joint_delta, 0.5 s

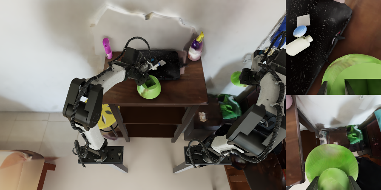R joints -35 83 70 -47 -13 -21, 317 -422 173, 54 -9 -84, -18 -98 0, 39. L joints -22 101 67 -23 22 34, 378 29 95, 33 -54 -78, -88 -47 -5, 21. Camera -124 32 844, 46 2 -89, 1 -100 -2

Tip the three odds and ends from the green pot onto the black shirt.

R500500500500500500461 L491533488547531478479
